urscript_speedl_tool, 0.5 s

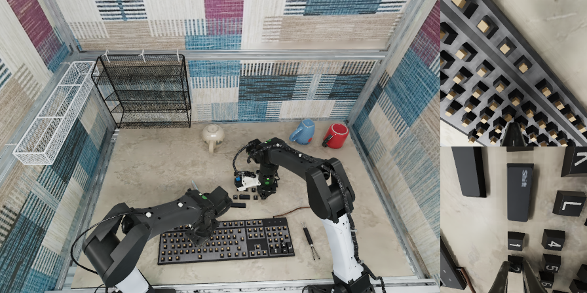R 151 881 466, -1 98 -18, 4 18 98, 15. L -71 870 297, -1 100 -3, 66 3 75, 0. Camera 899, -1 78 63, 100 2 0

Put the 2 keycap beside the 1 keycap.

speedl(in_tool([-0.001, 0.001, 0.000, 0.00, 0.00, 0.00]), a=5) # right
rq_move(255) # right
speedl(in_tool([-0.001, -0.001, 0.000, 0.00, 0.00, 0.00]), a=5) # left
rq_move(255) # left
